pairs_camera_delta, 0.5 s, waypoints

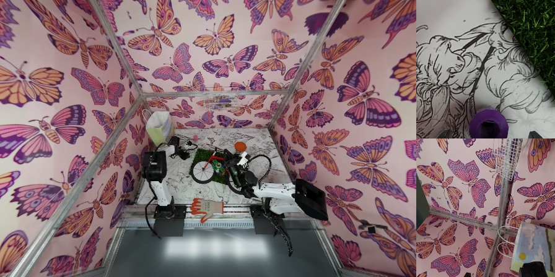R 101 76 671, -35 -87 35, 6 35 93, 33. L -180 138 996, 37 30 88, 70 53 -48, 56. Camera 883, -2 -64 -77

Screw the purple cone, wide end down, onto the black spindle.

R: position x=+0 y=+0 z=+0 rotation rx=+0.1 ry=-0.1 rz=-0.2 grip=+1 | L: position x=+6 y=-2 z=+8 rotation rx=+0.9 ry=+0.4 rz=-0.3 grip=-1
